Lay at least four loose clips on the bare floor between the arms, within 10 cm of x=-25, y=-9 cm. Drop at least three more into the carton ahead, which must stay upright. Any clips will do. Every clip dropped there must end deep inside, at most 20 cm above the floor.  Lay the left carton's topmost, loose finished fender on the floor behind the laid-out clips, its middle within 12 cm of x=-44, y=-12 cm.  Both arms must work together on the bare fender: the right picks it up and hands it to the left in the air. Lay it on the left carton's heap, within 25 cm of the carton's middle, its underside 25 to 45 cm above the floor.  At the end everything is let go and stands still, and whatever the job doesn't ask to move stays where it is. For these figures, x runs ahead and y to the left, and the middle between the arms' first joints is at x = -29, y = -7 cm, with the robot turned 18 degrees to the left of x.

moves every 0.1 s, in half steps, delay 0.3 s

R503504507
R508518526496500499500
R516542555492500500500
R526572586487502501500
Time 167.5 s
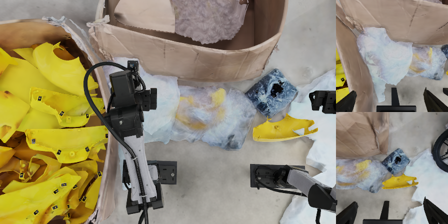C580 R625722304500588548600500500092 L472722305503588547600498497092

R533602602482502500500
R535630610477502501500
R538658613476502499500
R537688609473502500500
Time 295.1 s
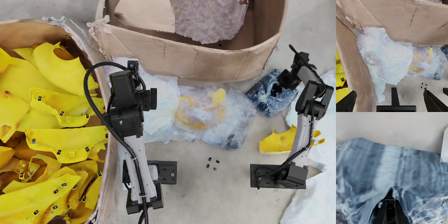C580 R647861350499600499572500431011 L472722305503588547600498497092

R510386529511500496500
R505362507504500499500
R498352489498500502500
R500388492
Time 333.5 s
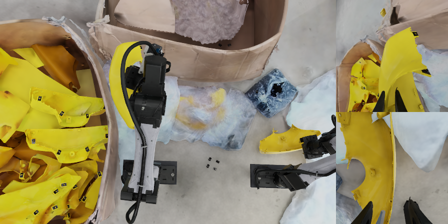C580 R657838266499600500521500402048 L470714321457567560577562486012

L562538463503500497490
L560540462503500495490
L556540461503500495490
L554542461501500494490
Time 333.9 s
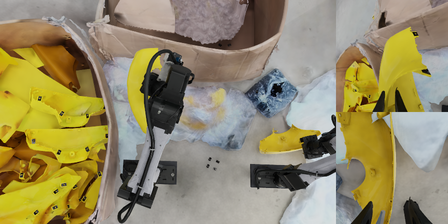C580 R657838266499600500521500402048 L484719317462568562577561481012

L554546459501500494490
L552546458501500494490
L550548458501500494490
L546550457504500493490
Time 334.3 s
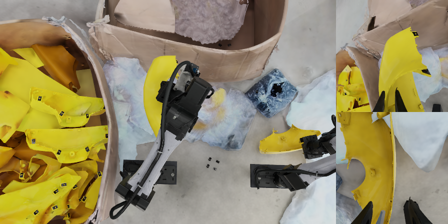C580 R657838266499600500521500402048 L497725312468569565578558476012

L545552457502500492490
L545552457502498490490
L546552459504498491490
L544556461504498491490
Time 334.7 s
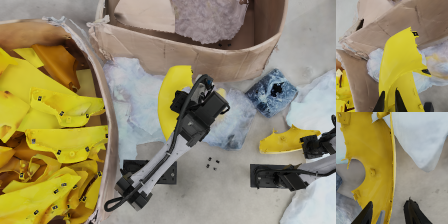C580 R657838266499600500521500402048 L509733305474571565578555471012

L542560460502500490490
L540564458502500492490
L538566457502500492490
L536568457500500492490
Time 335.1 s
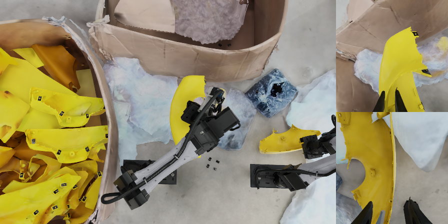C580 R657838266499600500521500402048 L519740298482572567580550468012

L534570456499500494490
L534572456499500494490
L533574454499502494490
L529574453499502494490
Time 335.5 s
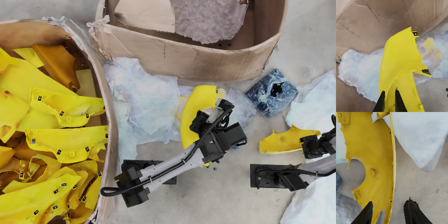C580 R657838266499600500521500402048 L528748291491573568582544464012

L525574450499502494490
L524574450497502493490
L522574449497502493490
L520574449497504495490
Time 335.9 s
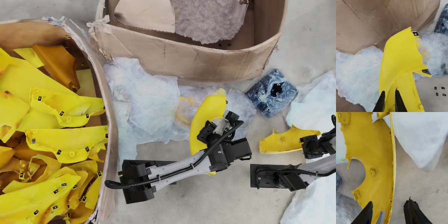C580 R657838266499600500521500402048 L537758283499574568583539459012

L516578446497504495490
L512580445497504495490
L508578444495504495490
L506578444495506493490
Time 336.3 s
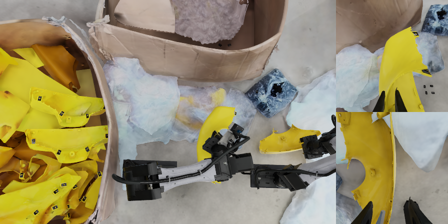C580 R657838266499600500521500402048 L544767274508574567583533454012

L502578443495506493490
L498578444497506495490
L494578443497506497490
L492578443497508495490
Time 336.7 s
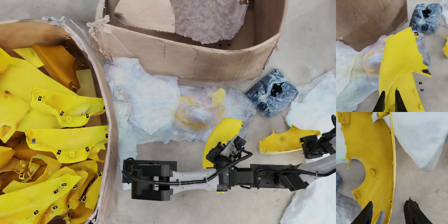C580 R657838266499600500521500402048 L550777264518574565582525448012

L490576444497508495490
L484576445497508495490
L479576446497508495490
L477574448497508495490
